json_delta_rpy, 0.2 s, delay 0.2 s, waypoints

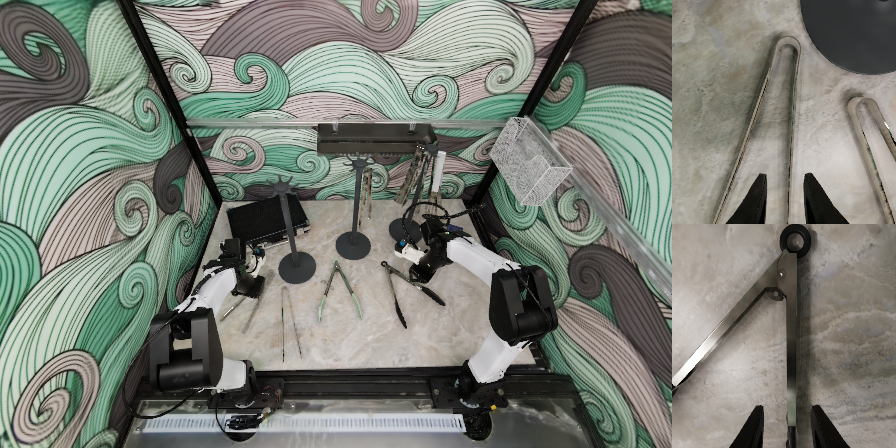R 335 -210 68, 13 19 -97, 77 -64 -2, 32. L 284 321 69, 28 -7 -96, -26 -97 -1, 26. Camera -130 60 887, 65 0 -76, 0 -100 0

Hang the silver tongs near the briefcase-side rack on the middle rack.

{"right": {"position": {"x": 0.0, "y": -0.1, "z": 0.0}, "rotation": {"roll": 0.0, "pitch": -0.1, "yaw": -0.4}}, "left": {"position": {"x": 8.0, "y": -8.1, "z": -24.8}, "rotation": {"roll": 0.2, "pitch": 0.1, "yaw": 0.3}}}
